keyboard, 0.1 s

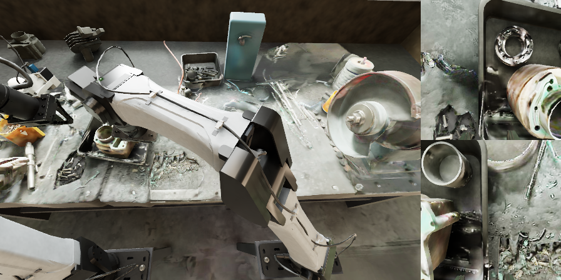R -178 429 265, -12 94 32, 99 14 -3, 29. L -400 406 292, 16 94 30, 98 -17 2, 28. Camera 538, 3 86 50, 100 -3 0

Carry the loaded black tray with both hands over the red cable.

R> r1 x1 L> d1
